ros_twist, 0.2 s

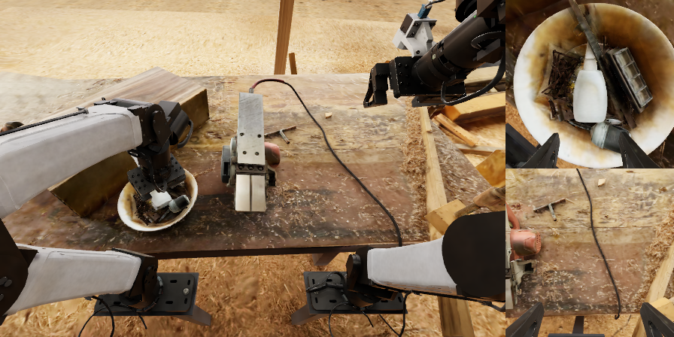R 276 -275 318, 49 0 -87, 0 -100 0, 95. L 212 229 104, 9 27 -96, 67 -73 -14, 58. Camera -85 1 561, 63 -1 -78, -1 -100 1

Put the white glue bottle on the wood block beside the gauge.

right_twist: {linear: {x: 0.000, y: 0.000, z: 0.000}, angular: {x: 0.00, y: 0.00, z: 0.00}}
right_gripper: {position: 0.095}
left_twist: {linear: {x: 0.002, y: 0.002, z: -0.003}, angular: {x: 0.00, y: 0.00, z: 0.00}}
left_gripper: {position: 0.058}
